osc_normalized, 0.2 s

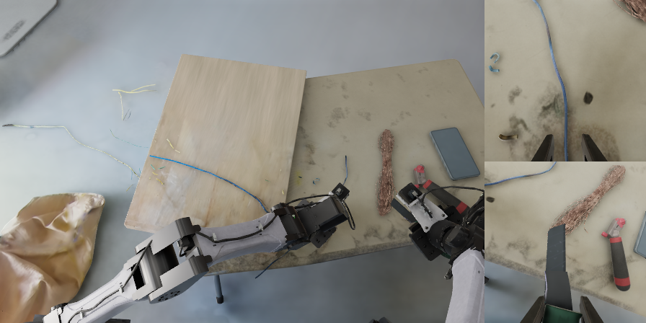R 257 -422 117, 51 2 -86, 57 -76 32, 31. L 294 -226 -1, 41 -40 -82, -69 -72 0, 26. Camera -5 -47 904, 45 2 -89, 5 -100 0

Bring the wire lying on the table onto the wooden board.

[0.000, 0.000, 0.000, 0.000, 0.000, 0.000, 1.00, 0.002, 0.004, -0.013, 0.007, 0.003, 0.000, 0.43]
